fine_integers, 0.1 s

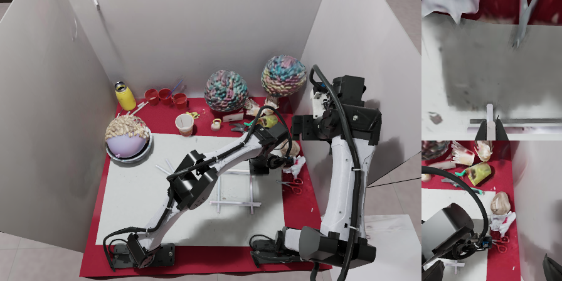R 281 -279 307, 48 -1 -88, -2 -100 0, 92. L 273 -174 40, -2 -14 -99, -100 8 1, 7. Camera -96 5 931, 49 -1 -87, -3 -100 -1
28114,-27869,30657,30347,-341,7757,9164,27272,-17415,4028,20560,-22171,1372,689

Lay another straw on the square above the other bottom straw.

28119,-27852,30681,30347,-328,7774,9180,27278,-17276,3382,20647,-22196,1251,128
